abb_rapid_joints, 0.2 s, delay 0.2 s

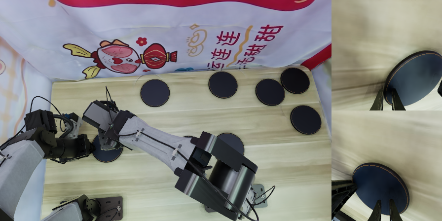R joints 56 117 79 -35 -13 48, 212 156 31, -3 37 -93, 16 -91 -37, 13. L joints 18 83 36 -46 18 9, 195 237 14, 5 -32 -95, 16 -93 32, 14. Camera 111 -16 704, 28 -2 -96, -8 -100 0
T_ROB_R: MoveAbsJ [56.2,116.7,79.0,-35.1,-13.3,48.4], vmax, fine, tool0;
T_ROB_R: g_MoveTo 13.2;
T_ROB_L: MoveAbsJ [17.9,82.8,36.2,-46.1,18.4,8.7], vmax, fine, tool0;
T_ROB_L: g_MoveTo 13.8;

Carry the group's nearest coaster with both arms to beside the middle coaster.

T_ROB_R: MoveAbsJ [56.1,117.6,78.5,-36.3,-14.2,48.7], vmax, fine, tool0;
T_ROB_R: g_MoveTo 12.0;
T_ROB_L: MoveAbsJ [17.8,83.4,35.7,-46.0,19.6,8.2], vmax, fine, tool0;
T_ROB_L: g_MoveTo 11.3;
